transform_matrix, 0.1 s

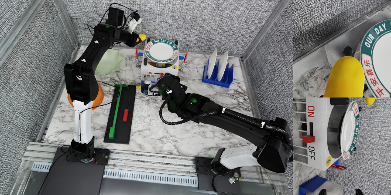R 304 -35 274, 92 13 -37, 37 6 93, 31. L 555 127 257, 59 -51 -63, -61 -79 6, 35. Camera -161 22 871, 51 3 -86, 9 -100 1
right matrix: -0.146 0.365 0.919 0.304 0.989 0.057 0.135 -0.035 -0.003 0.929 -0.370 0.274; gripper: 0.031
left matrix: 0.530 -0.612 0.586 0.555 -0.349 -0.788 -0.507 0.127 0.772 0.064 -0.632 0.257; gripper: 0.035

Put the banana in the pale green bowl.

right matrix: -0.147 0.366 0.919 0.304 0.989 0.058 0.135 -0.035 -0.004 0.929 -0.371 0.274
left matrix: 0.557 -0.506 0.658 0.557 -0.287 -0.861 -0.419 0.176 0.779 0.045 -0.625 0.268; gripper: 0.000
